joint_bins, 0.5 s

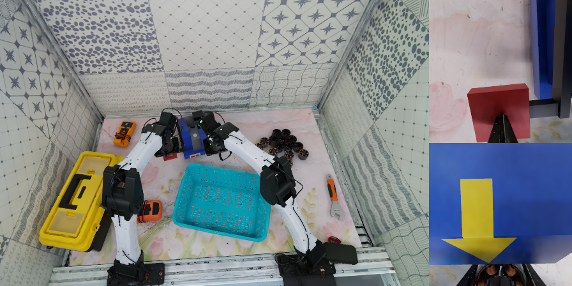R joints 36 138 128 -59 9 22, 469 -2 87, 37 9 -93, 21 -98 -1, 43. L joints -16 120 102 -55 -8 -22, 463 198 92, 29 4 -95, 12 -99 -1, 2. Camera -108 22 995, 56 -2 -83, -6 -100 -1

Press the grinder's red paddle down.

128 128 128 128 128 128 89 128 132 112 148 128 128 5
